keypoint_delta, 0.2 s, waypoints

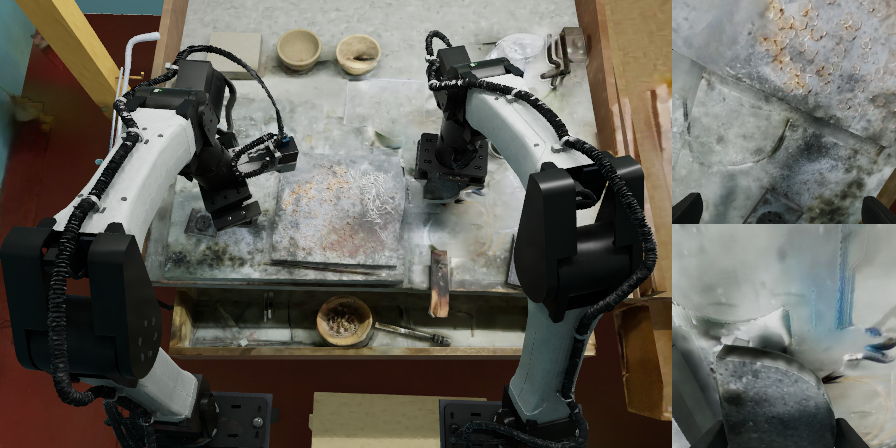R 175 751 355, 1 100 -7, 99 -2 -15, 59. L -150 706 312, 19 98 3, 34 -4 -94, 91. Camera 804, 0 94 35, 100 0 0

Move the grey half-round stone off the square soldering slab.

R509511504518499504479502524 L516520513489497482541495503
